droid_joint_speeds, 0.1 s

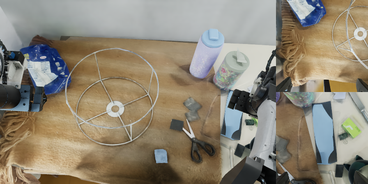R joints -25 99 88 -56 -2 -5, 375 -396 174, 37 -12 -92, -33 -95 -1, 92. L joints 14 77 97 -84 6 10, 273 280 306, 45 1 -89, 3 -100 1, 93. Camera -5 -43 880, 50 3 -87, 9 -100 2

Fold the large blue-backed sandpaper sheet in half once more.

done
